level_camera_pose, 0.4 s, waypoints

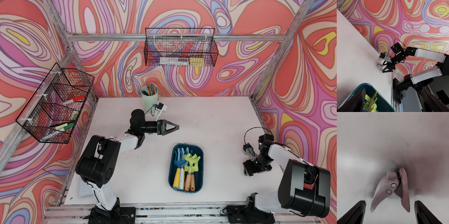R 433 862 311, 3 100 -2, 98 -2 22, 71. L 37 660 449, 100 1 2, 2 -78 -63, 81. Camera 887, 0 77 63, 100 0 0
R608715328503600498598498522071 L509665362600501502502422437081

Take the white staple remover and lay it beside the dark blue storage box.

R607699325501600492598500522072 L509665362600500502502422437082
